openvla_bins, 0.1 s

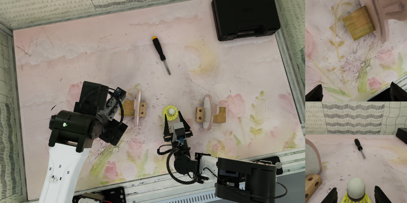R 75 53 762, -21 -95 22, 98 -21 1, 49. L -143 68 651, 5 7 100, 85 52 -8, 89. Camera 832, 0 -15 -99

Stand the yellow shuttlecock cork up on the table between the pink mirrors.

129 132 121 128 128 128 139 128 128 128 128 128 128 252
